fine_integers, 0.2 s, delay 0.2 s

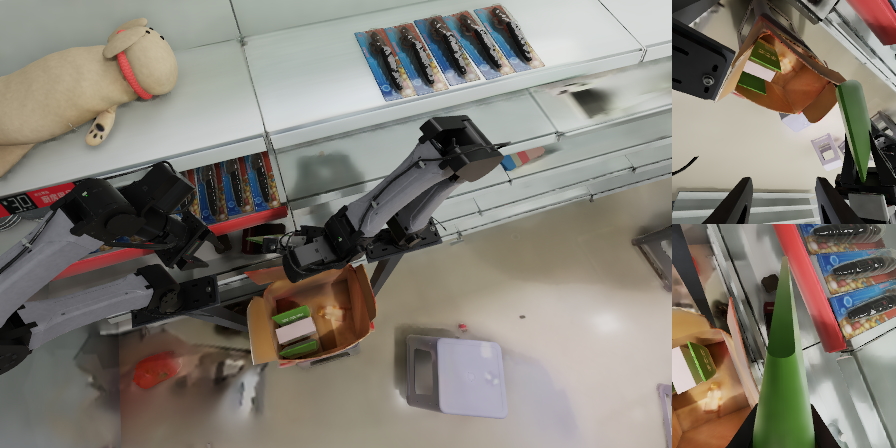R 37 -24 81, 50 44 -75, 86 -36 37, 28. L 34 152 171, -17 -33 -93, 58 -80 18, 46. Camera -233 -52 816, 37 -10 -92, -27 -96 0
3691,-2387,8113,-23024,-17558,-11014,2789,3374,15160,17111,27216,8341,-3756,4578

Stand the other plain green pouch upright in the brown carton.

3433,3362,7852,-23564,-13574,-14342,0,4500,15228,17497,26808,8627,-2953,4570
